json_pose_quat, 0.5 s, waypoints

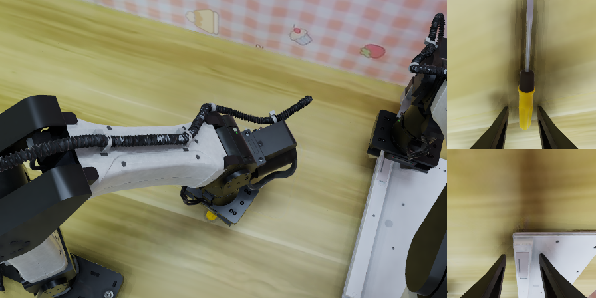R 375 -204 25, -3 0 -100, 2 -100 0, 50. L 200 38 14, -3 3 -100, -25 -97 -2, 42. Camera 39 -33 764, 31 12 -94, 36 -93 0
{"right": {"position": [0.375, -0.204, 0.025], "rotation": [0.002, -1.000, -0.010, 0.016], "gripper": 0.050}, "left": {"position": [0.200, 0.038, 0.014], "rotation": [0.011, -0.992, 0.126, 0.015], "gripper": 0.042}}

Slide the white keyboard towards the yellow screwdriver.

{"right": {"position": [0.379, -0.203, 0.020], "rotation": [0.002, -1.000, -0.015, 0.009], "gripper": 0.041}, "left": {"position": [0.203, 0.034, 0.012], "rotation": [0.003, -0.992, 0.127, 0.005], "gripper": 0.032}}
